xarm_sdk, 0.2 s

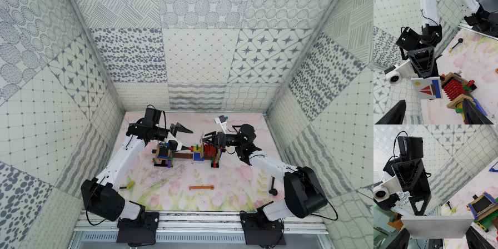R 301 -17 300, 3 100 4, 68 1 -73, 69. L 271 64 334, -5 -96 -28, -61 26 -75, 73. Camera -95 65 906, 62 1 -78, 1 -100 0
right.set_servo_cartesian([301.3, -17.1, 300.1, -86.8, -43.1, -3.8])
right.set_gripper_position(668)
left.set_servo_cartesian([270.8, 63.6, 334.3, -110.7, -36.4, -170.5])
left.set_gripper_position(711)

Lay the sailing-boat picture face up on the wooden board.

right.set_servo_cartesian([267.9, -13.2, 311.9, -82.8, -53.1, 0.2])
right.set_gripper_position(269)
left.set_servo_cartesian([271.2, 63.4, 332.8, -110.5, -36.6, -170.9])
left.set_gripper_position(716)
